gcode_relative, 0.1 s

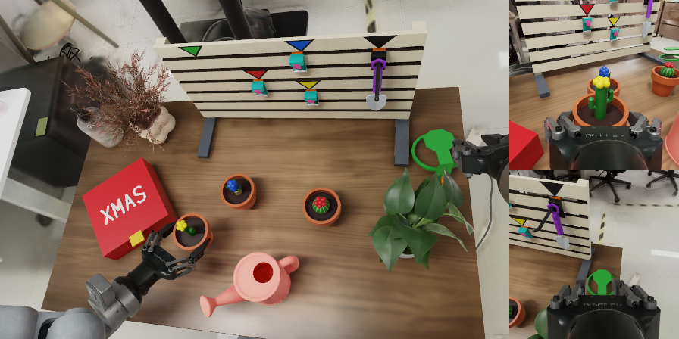R 455 -343 266, 64 12 -76, 18 -98 0, 39. L 325 172 102, 79 -43 -44, -48 -88 0, 82. Camera 162 -186 857, 36 28 -89, 11 -96 -26

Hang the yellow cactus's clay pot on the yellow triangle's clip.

T1 G91 G1 X0.0 Y0.0 Z0.0 A0.0 B0.0 C0.0 S40.3
T2 G91 G1 X4.2 Y-13.5 Z9.5 A-1.0 B0.4 C0.1 S40.4
